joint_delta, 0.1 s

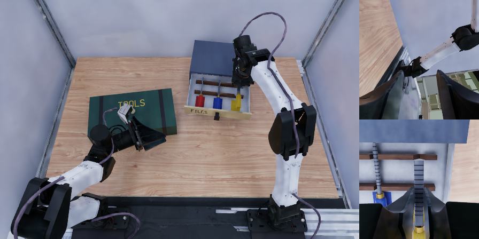R joints 15 119 116 -57 12 19, 477 -199 170, 52 -7 -85, -12 -99 1, 12. L joints -14 66 15 51 51 -78, 223 91 208, 42 -91 1, -19 -8 98, 45. Camera -176 13 974, 52 2 -85, 1 -100 -1

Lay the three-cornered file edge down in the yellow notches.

R500506506496497502488 L500500500500500500501
